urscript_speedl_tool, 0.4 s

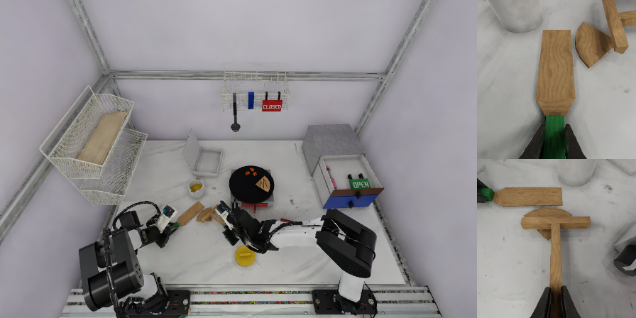R -38 844 376, -53 70 48, 67 0 74, 11. L -250 873 384, 50 65 57, 75 0 -66, 17. Camera 890, 1 76 65, 100 -1 0

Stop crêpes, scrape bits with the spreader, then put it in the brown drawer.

speedl(in_tool([-0.036, 0.003, -0.010, -0.01, 0.03, 0.00]), a=5) # right
rq_move(255) # right
speedl(in_tool([0.000, 0.000, 0.000, 0.00, 0.00, 0.00]), a=5) # left
rq_move(255) # left
